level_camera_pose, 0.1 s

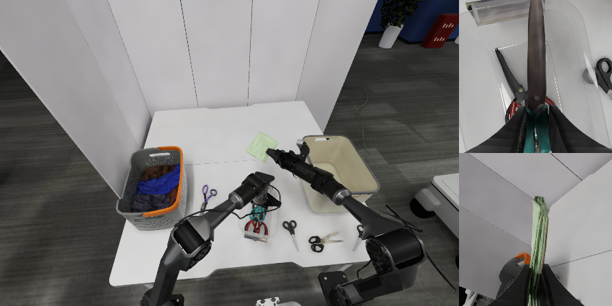R 149 590 557, -65 15 74, 48 84 26, 6. L 114 759 432, 20 94 26, 89 -6 -45, 18. Camera 936, -2 73 69, 100 3 0
R537648389435515574548584526006 L529690358520594526589494455018

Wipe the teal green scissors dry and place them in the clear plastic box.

R537648389435515574548584526000 L528699358514596522590497456000
